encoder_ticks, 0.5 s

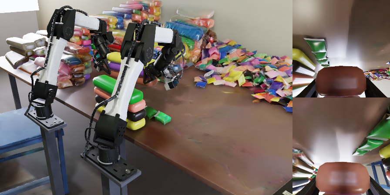R joints 16 130 118 -70 -35 101, 424 6 119, -5 58 -81, -99 -12 -2, 69. L joints 16 119 102 -78 35 -79, 395 229 120, 9 -57 -82, 99 13 2, 70. Camera -413 -786 529, 66 64 -40, 70 -72 0
2228,3522,3385,1247,1650,3199,69,2233,3406,3213,1162,2445,1148,70

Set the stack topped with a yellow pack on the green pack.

2200,3420,3315,1207,1644,3173,45,2202,3317,3172,1132,2453,1117,45
